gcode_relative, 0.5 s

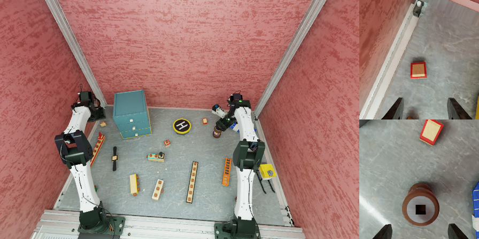R 530 -272 116, 22 24 -95, 72 -69 -1, 64. L 551 490 114, 46 18 -87, 40 -92 2, 51. Camera -78 -48 896, 63 3 -77, 6 -100 1

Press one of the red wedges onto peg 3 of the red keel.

T1 G91 G1 X0.0 Y0.0 Z-0.4 A0.0 B0.0 C0.0 S64.2
T2 G91 G1 X4.5 Y3.4 Z-15.1 A-0.1 B-0.1 C1.4 S49.7
